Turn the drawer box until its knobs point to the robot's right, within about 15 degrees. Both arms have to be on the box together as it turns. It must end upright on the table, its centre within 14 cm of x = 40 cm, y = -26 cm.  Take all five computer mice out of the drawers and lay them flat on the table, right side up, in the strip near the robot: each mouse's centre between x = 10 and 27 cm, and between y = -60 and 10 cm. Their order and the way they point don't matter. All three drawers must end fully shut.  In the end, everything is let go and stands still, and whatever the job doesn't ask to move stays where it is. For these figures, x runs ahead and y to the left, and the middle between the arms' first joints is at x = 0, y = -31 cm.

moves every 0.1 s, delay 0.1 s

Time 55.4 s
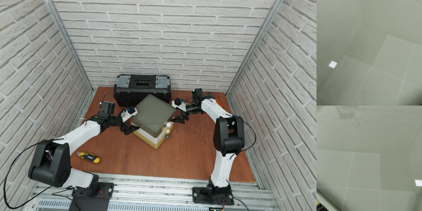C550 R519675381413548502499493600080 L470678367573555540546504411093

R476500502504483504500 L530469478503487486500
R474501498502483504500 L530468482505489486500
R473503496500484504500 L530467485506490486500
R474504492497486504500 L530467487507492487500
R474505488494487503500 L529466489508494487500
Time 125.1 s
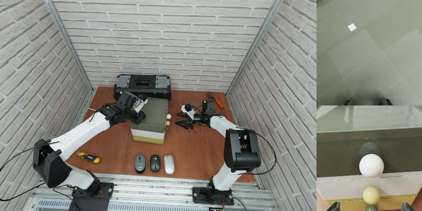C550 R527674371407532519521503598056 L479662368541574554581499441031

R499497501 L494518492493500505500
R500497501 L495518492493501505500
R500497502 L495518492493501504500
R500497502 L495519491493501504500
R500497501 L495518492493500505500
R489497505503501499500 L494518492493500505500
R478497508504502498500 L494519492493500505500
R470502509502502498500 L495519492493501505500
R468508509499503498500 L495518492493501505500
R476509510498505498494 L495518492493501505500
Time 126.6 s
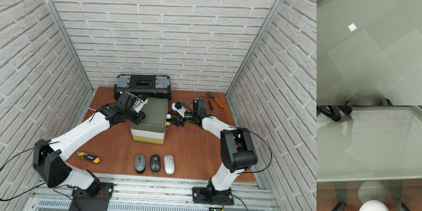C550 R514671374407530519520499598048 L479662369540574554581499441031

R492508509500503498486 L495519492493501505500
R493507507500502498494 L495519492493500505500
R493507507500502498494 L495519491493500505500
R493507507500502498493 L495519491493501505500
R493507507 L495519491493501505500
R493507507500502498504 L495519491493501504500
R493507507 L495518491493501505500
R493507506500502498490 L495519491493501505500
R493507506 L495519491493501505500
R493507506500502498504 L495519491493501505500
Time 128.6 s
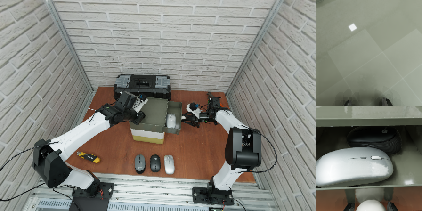C550 R537672371410539519520499598029 L479662369540574554581499441031

R548507482495498493490 L495518491493501505500
R542505490496500495504 L495518491493501505500
R525504493496500497500 L495519491493501505500
R513503495496500498490 L495519491493501505500
R505503496496500499490 L495518491493501505500
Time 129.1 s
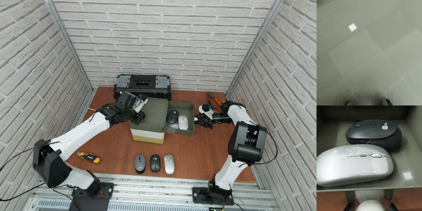C550 R553672369412544519521498598029 L479662369540574554581499441031

R504503496496500499504 L495518491493501505500
R504503496496500499500 L495518491493501505500
R504503496496500499490 L495519491493501505500
R504503496496500499490 L495518491493501505500
R504503496496500499504 L495519491493501505500
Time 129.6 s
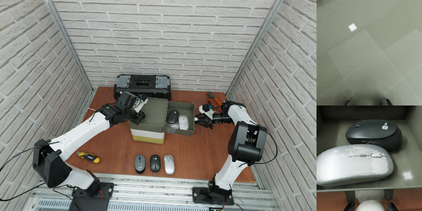C550 R553672369412544519521498598029 L479662369540574554581499441031

R503503496496500499500 L495519491493501505500
R503503496497500499490 L495518491493501505500
R503503495497501499490 L495519491493501505500
R503503495497501499504 L495518491493501505500
R503503495497501499500 L495519491493501505500
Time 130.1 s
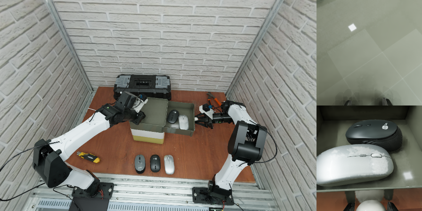C550 R553672369412544519520498598029 L479662369540574554581499441031

R503503495497501499490 L495519491493501505500
R503503495497501499490 L495518491493501505500
R503503495497501499504 L495519491493501505500
R502503495497501499500 L495519491493501505500
R502503495497501499490 L495518491493501505500
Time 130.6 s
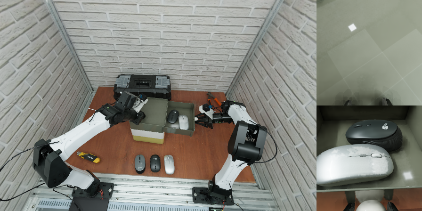C550 R553672369412544519520498598029 L479662369540574554581499441031

R502503496497501499519 L495518491493501505500
R502503495497501499520 L495518491493501505500
R501502496497500500515 L495518491493501505500
R496499498 L495519491493501505500
R494497499 L495519491493501505500
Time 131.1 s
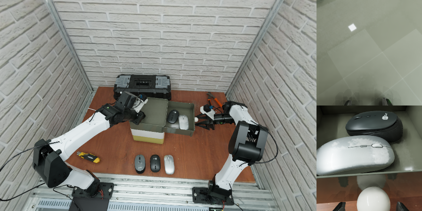C550 R556674368414547519522501598046 L479662369540574554581499441031

R494497501 L495518491493501505500
R500479501495512497500 L495518491493501505500
R506461500489524493500 L495519491493501505500
R501452496485535489500 L495519491493501505500
R495452495484540488500 L495519491493501505500
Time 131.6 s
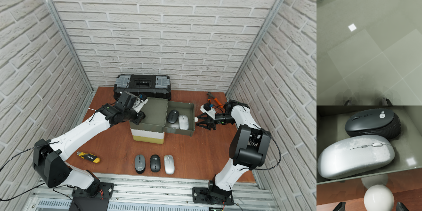C550 R557669366419554524533507594046 L479662369540574554581499441031

R483470494480544488512 L495518491493501505500
R474483496478546489512 L495518491493501505500
R470490497479549489523 L495518491493501505500
R473490498482553488518 L495519491493501505500
R475490499484555488513 L495518491493501505500
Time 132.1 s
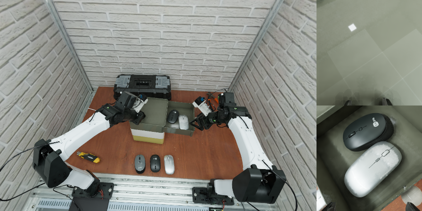C550 R548658357449577538573516566068 L479662369540574554581499441031

R476488499486556487505 L495518491493501505500
R477490499488557487500 L495518491493501505500
R478500495487557487500 L495518491493501505500
R489504498492544491500 L495518491493501505500
R500501501498530496500 L495518491493501505500
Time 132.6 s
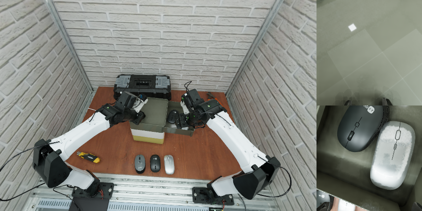C550 R535658351488593534598506516075 L479662369540574554581499441031

R505495504503519500500 L495518491493501505500
R500490507506511503500 L495519491493501505500
R494489509507506504500 L495518491493501505500
R491489509507503505500 L495519491493501505500
R490489510507502505500 L495519491493501505500
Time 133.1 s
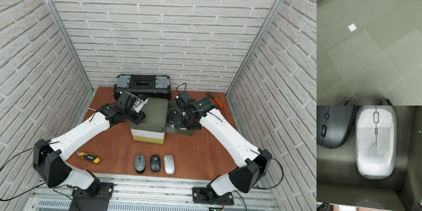C550 R538660349502595530600499496075 L479662369540574554581499441031

R489489510507501506500 L495519491493501505500
R489489510507501506500 L495518491493501505500
R489489510507501506500 L495519491493501505500
R488489509507501506500 L495519491493501505500
R488489509507501506500 L495518491493501505500
R488489509507501506500 L495518491493501505500
R488489509507501506500 L495519491493501505500
R488489509507501505500 L495519491493501505500
R490489510507501505500 L495518491493501505500
R491490509506500505500 L495519491493501505500
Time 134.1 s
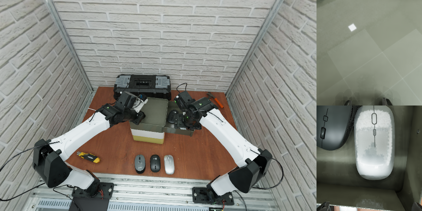C550 R538660349502595531600500494075 L479662369540574554581499441031

R491491509506500505500 L495519491493501505500
R491491508506500505500 L495519491493501505500
R490491508506500505500 L495518491493501505500
R490491508506500505500 L495519491493501505500
R490491508506500505500 L495518491493501505500
R490491508506500504500 L495518491493501505500
R491491508506500504500 L495518491493501505500
R492492507505500504500 L495518491493501505500
R493493506504500504500 L495518491493501505500
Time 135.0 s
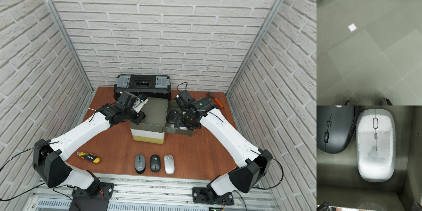C550 R538659350501595532600501494075 L479662369540574554581499441031

R493494505504500503500 L495518491493501505500
R493494505504500503500 L495518491493501505500
R495500511499501500500 L495519491493501505500
R497506517495502497500 L495518491493501505500
R499514522490503493500 L495518491493501505500
R503522521486504490500 L495519491493501505500
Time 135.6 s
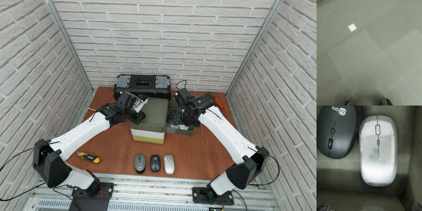C550 R537659354502595531600500493075 L479662369540574554581499441031

R505526517486503490500 L495518491493501505500
R506527514487503491500 L495518491493501505500
R507530510491501494500 L495518491493501505500
R505533509495500497500 L495518491493501505500
R503530506498499498496 L495518491493501505500
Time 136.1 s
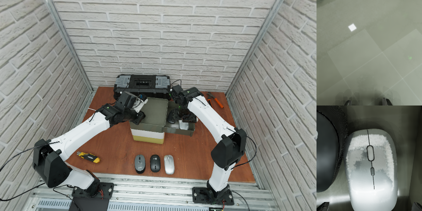C550 R539669360513598515599489487075 L479662369540574554581499441031

R500528506 L495518491493501505500
R497522507502498500494 L495519491493501505500
R497520507502498501495 L495518491493501505500
R498517505502498501494 L495519491493501505500
R499517504 L495519491493501505500
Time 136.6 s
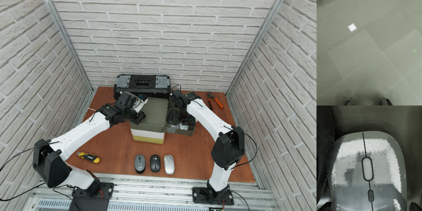C550 R540677361514598513598488488070 L479662369541574554581499441031

R499514503500498499460 L495518491493501505500
R500512503499499499460 L495518491493501505500
R500511502498499498460 L495519491493501505500
R501511501498499498460 L495519491493501505500
R501511501498499498460 L495519491493501505500
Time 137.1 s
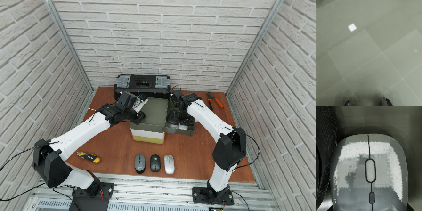C550 R540677362512598516599490488055 L479662369541574554581499441031

R500511501498499498490 L495519491493501505500
R500511501498499498490 L495518491493501505500
R501511501498499498490 L495518491493501505500
R501511501498499498490 L495519491493501505500
R500511501498499498490 L495519491493501505500
R500511501498499498490 L495518491493501505500
R500511501498499498490 L495519491493501505500
R500511501498499498490 L495519491493501505500
R500511501498499498490 L495519491493501505500
R503483493497496497490 L495519491493501505500
R506455485496494495490 L495519491493501505500
R506435479502495497490 L495519491493501505500
R507425473510498499490 L495519491493501505500
R504445455514499501490 L495518491493501505500
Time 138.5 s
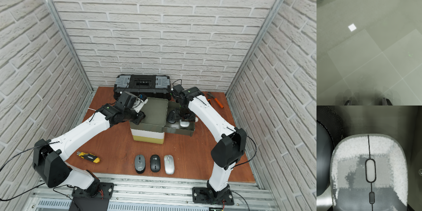C550 R540666361514598518599488490055 L479662369541574554581499441031

R500458443518500504490 L495518491493501505500
R497479433518501505490 L495519491493501505500
R495495432516501506490 L495519491493501505500
R491518439512501506490 L495518491493501505500
R489534445508500507490 L495519491493501505500
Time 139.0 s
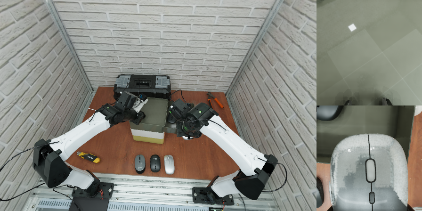C550 R538657335511594533599489497055 L479662369541574554581499441031

R487551454503499508490 L495518491493501505500
R485561460498498510490 L495519491493501505500
R486568473495495509490 L495518491493501505500
R484572480492492509490 L495518491493501505500
R486573492491492509490 L495519491493501505500
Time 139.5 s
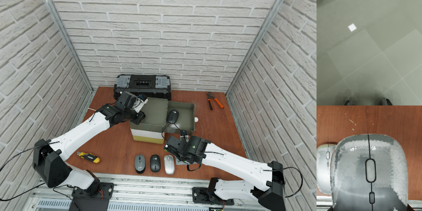C550 R538683316511595530599487506055 L479662369541574554581499441031

R486572500491491509490 L495519491493501505500
R490560508492494507490 L495519491493501505500
R493549513494496506490 L495518491493501505500
R494532510498499504490 L495518491493501505500
R497522504501501503490 L495519491493501505500
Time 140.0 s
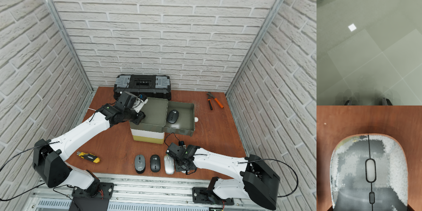C550 R541710315511598517599487510055 L479662369541574554581499441031

R498513499501501502490 L495519491493501505500
R499509498500500501490 L495518491493501505500
R498504499500500501515 L495518491493501505500
R498503498500500501515 L495518491493501505500
R499503497500500500513 L495519491493501505500
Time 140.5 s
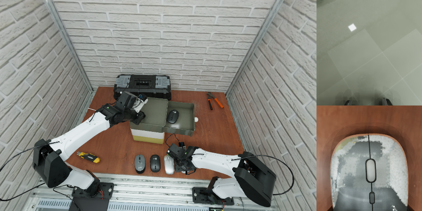C550 R542715315511598517599487509055 L479662369541574554581499441031

R497504496 L495519491493501505500
R497504496 L495519491493501505500
R497504496 L495519491493501505500
R497504496 L495518491493501505500
R497504496 L495518491493501505500
R497504496 L495518491493501505500
R497504496 L495519491493501505500
R497504496 L495518491493501505500
R497504496 L495518491493501505500
R497504496 L495518491493501505500
R497504496 L495518491493501505500
R497481496 L495518491493501505500
R497458495 L495518491493501505500
R496446496 L495518491493501505500
R496443496499500503500 L495518491493501505500
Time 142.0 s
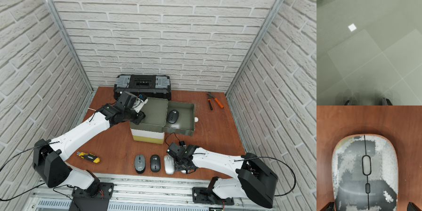C550 R541709316512598519599487509067 L479662369541574554581499441031

R497438492502501504500 L495518491493501505500
R494428490505501506500 L495519491493501505500
R489420507507502509500 L495519491493501505500
R491419525507504510500 L495518491493501505500
R495429542503505509475 L495518491493501505500
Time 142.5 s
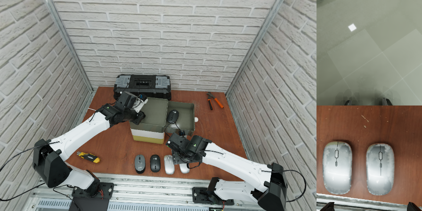C550 R534681319500596527600498509067 L479662369541574554581499441031

R495437549500503508475 L495519491493501505500
R491448555497499510460 L495519491493501505500
R487454558495497512464 L495518491493501505500
R485468564495495514474 L495518491493501505500
R483478569496494516492 L495519491493501505500
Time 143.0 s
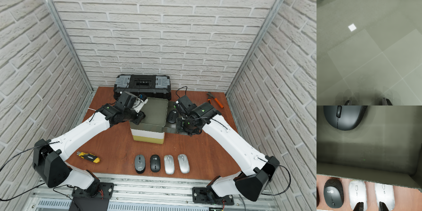C550 R534658346493595530599509496009 L479662369541574554581499441031

R482488571498493518500 L495518491493501505500
R480490574500493519500 L495519491493501505500
R481490548501493516500 L495518491493501505500
R482489522502493512500 L495519491493501505500
R486488500502494508500 L495519491493501505500
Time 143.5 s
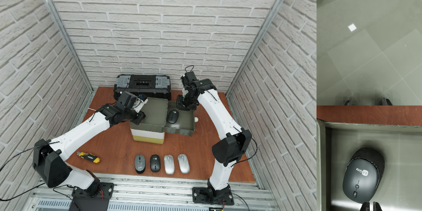C550 R533657375480594528597523493003 L479662369541574554581499441031

R486486496503494507500 L495518491493501505500
R488486497503495506500 L495519491493501505500
R489486497503496505500 L495519491493501505500
R489486497503496505500 L495518491493501505500
R490486497503496505500 L495518491493501505500
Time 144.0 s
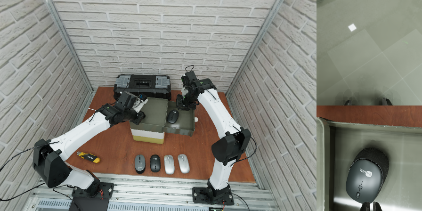C550 R532657375476593526596526496003 L479662369541574554581499441031

R490487497503496505500 L495519491493501505500
R490487497503497504500 L495519491493501505500
R490487498503497504500 L495519491493501505500
R490487498503497504500 L495518491493501505500
R491488498503497504500 L495518491493501505500
R491489498503497504500 L495519491493501505500
R491489498503497504500 L495518491493501505500
R491489498503497504500 L495518491493501505500
R491489498503497504500 L495518491493501505500
R491489498503497504500 L495518491493501505500
R492489498503497504500 L495519491493501505500
R494489499503498504500 L495518491493501505500
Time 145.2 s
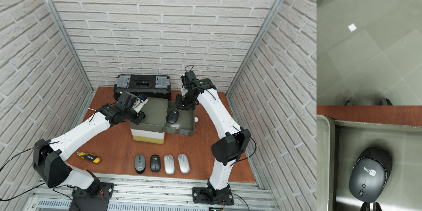C550 R531657375475593526596527497002 L479662369541574554581499441031

R497490500503499503500 L495518491493501505500
R498490500503499502500 L495519491493501505500
R498491500503499502500 L495518491493501505500
R499491500503500502500 L495519491493501505500
R499491500503500502500 L495519491493501505500
R499491500503500502500 L495518491493501505500
R489501504505499510500 L495518491493501505500
R479511509508498519500 L495518491493501505500
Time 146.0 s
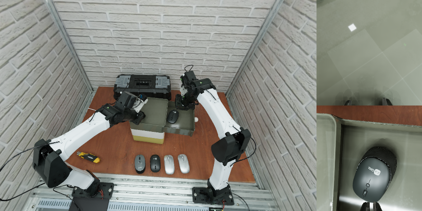C550 R530656375473593526596528498002 L479662369541574554581499441031

R469521508507497521500 L495519491493501505500
R461522511507496521500 L495519491493501505500
R461523518507499514500 L495518491493501505500
R465527519505501506500 L495519491493501505500
R474533517504503503500 L495518491493501505500
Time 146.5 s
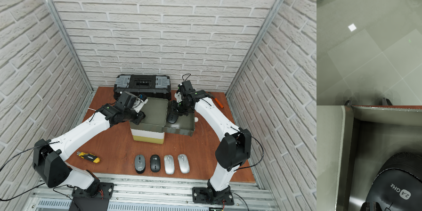C550 R520668376457586528590544504002 L479662369541574554581499441031

R484545515502504500500 L495518491493501505500
R495540510500505499500 L495518491493501505500
R498523510501504500500 L495518491493501505500
R515510506498508494500 L495518491493501505500
R531507501494511488500 L495519491493501505500
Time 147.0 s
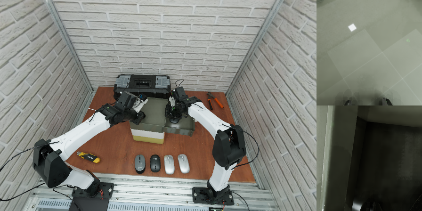C550 R514678378456585530589545505002 L479662369541574554581499441031

R539507498492513483500 L495519491493501505500
R542506497492513481500 L495519491493501505500
R543507497492513481500 L495518491493501505500
R542509496492513481500 L495518491493501505500
R533510496493510485500 L495519491493501505500
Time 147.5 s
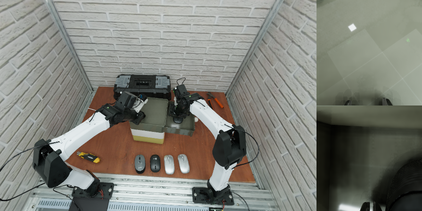C550 R524676377472591529595531494002 L479662369541574554581499441031

R523510497494508489500 L495519491493501505500
R510490499497505495500 L495519491493501505500
R501469501499503500500 L495519491493501505500
R506460493503502498534 L495518491493501505500
R514462481505502494534 L495518491493501505500
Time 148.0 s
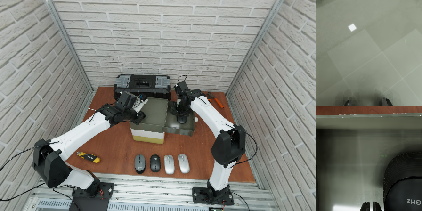C550 R528670377480593529596524489009 L479662369541574554581499441031

R526474465505502488540 L495518491493501505500
R531473458508501484540 L495519491493501505500
R527482468507502487540 L495518491493501505500
R521493484504503490523 L495518491493501505500
R514504497501503493509 L495518491493501505500
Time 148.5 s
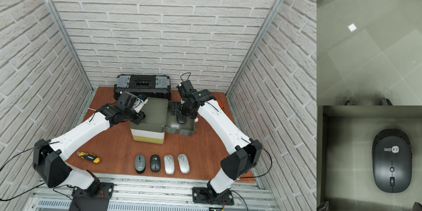C550 R533657366487592538598517492080 L479662369541574554581499441031

R510510500498502494500 L495519491493501505500
R508509499498502496500 L495519491493501505500
R507508499498502496500 L495518491493501505500
R507508500498502496500 L495518491493501505500
R507508500498502496500 L495518491493501505500
R506508500498502496500 L495519491493501505500
R506507500499502496500 L495518491493501505500
R506507500499502497500 L495518491493501505500
R506507500499502497500 L495519491493501505500
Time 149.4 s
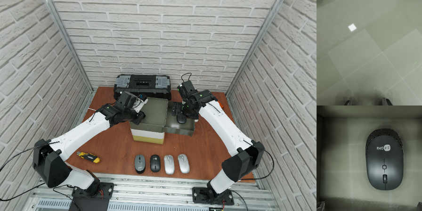C550 R535657366490592539599514491084 L479662369541574554581499441031

R506507500499501497500 L495518491493501505500
R505507500499501497500 L495519491493501505500
R505507500499501497500 L495519491493501505500
R505507500499502497500 L495519491493501505500
R505507501499502497500 L495518491493501505500
R505507501499502497500 L495518491493501505500
R505507500499502497500 L495518491493501505500
R505507500499502497500 L495518491493501505500
R505507500499502497500 L495518491493501505500
R505507500499502497500 L495518491493501505500
R505507500499502497500 L495519491493501505500
R505505501499501498500 L495518491493501505500
R503503501 L495518491493501505500
R502502501 L495519491493501505500
